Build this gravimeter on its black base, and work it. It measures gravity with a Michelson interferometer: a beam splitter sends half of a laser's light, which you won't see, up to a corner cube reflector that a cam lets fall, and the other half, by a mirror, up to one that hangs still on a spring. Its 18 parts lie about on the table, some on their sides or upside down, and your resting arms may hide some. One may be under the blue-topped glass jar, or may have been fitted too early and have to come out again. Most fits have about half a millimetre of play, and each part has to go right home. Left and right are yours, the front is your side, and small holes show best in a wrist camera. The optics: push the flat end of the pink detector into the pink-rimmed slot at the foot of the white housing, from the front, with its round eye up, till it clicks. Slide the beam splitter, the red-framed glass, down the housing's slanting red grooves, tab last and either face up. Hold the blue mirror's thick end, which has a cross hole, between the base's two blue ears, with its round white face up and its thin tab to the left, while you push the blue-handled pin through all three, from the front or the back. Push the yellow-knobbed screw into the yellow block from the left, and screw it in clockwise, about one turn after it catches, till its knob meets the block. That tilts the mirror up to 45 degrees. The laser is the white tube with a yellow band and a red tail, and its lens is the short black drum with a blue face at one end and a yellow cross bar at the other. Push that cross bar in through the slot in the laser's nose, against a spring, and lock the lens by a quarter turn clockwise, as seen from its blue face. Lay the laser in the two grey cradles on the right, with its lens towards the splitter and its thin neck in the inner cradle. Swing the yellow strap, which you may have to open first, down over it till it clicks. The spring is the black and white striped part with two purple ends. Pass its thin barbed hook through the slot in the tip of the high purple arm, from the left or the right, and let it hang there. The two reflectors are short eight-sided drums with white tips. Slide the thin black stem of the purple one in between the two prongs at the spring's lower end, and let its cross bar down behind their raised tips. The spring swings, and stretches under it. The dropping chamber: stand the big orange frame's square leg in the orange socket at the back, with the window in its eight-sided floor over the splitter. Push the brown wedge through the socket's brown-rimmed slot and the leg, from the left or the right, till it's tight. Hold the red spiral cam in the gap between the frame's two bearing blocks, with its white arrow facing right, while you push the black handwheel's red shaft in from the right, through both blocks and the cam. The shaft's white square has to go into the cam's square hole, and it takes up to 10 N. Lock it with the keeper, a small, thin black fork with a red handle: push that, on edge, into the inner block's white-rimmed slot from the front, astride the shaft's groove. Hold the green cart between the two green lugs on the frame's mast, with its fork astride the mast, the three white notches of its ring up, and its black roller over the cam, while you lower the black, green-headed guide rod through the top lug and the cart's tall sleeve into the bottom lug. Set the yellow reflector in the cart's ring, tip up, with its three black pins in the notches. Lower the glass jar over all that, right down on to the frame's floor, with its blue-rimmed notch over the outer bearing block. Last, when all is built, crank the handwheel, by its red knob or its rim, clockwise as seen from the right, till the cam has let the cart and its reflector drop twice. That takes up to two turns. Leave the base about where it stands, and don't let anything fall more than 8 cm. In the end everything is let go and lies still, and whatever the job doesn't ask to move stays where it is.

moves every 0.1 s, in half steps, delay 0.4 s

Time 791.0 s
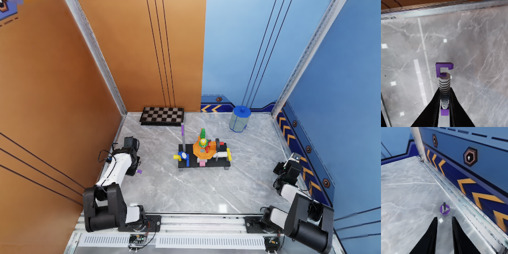C550 R634706352553551568579499439026 L418704352468593519523488597015

L570402593546544546490
L579396575549542542490
L585396560550540541490
L589396540551536539490
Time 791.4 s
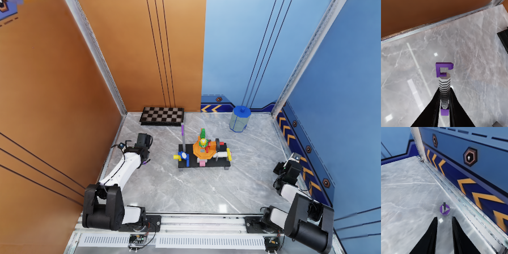C550 R634706352553551568579499439026 L426697365457580542551484584015

L591392530553534536490
L593388517554532531490
L595384506555530530490
L594382489557526526490
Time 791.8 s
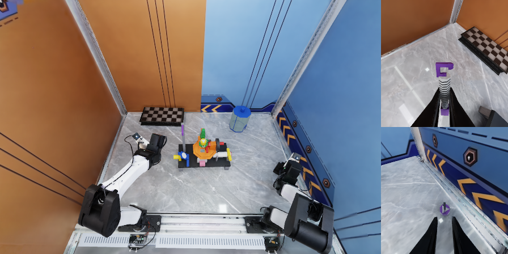C550 R634706352553551568579499439026 L441686374458562567575482563015

L593380476558524525490
L587380460559520520490
L582376449558518518490
L568398457549514516490
